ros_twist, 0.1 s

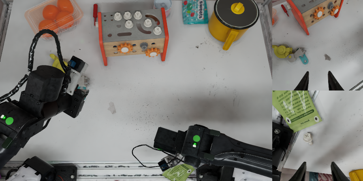R 93 -182 108, 16 -24 -96, 86 50 2, 43. L 239 165 228, 54 -33 -78, -51 -86 1, 32. Camera 12 10 876, 33 -1 -94, 0 -100 1

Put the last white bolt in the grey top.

right_twist: {linear: {x: -0.037, y: -0.016, z: -0.041}, angular: {x: 0.00, y: -0.01, z: 0.20}}
right_gripper: {position: 0.044}
left_twist: {linear: {x: 0.000, y: 0.000, z: 0.000}, angular: {x: 0.00, y: 0.00, z: 0.00}}
left_gripper: {position: 0.032}
